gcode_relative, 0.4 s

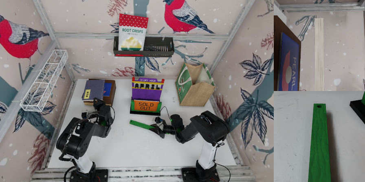R 279 -57 22, 30 86 -41, 94 -34 -2, 22. L 404 306 174, 84 53 -5, 6 1 100, 8. Camera -128 72 919, 63 -3 -78, -2 -100 2

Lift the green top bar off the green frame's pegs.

T1 G91 G1 X1.6 Y1.3 Z1.8 A0.0 B-0.2 C-0.1 S0.0
T2 G91 G1 X0.0 Y0.0 Z0.0 A0.0 B0.0 C0.0 S0.0
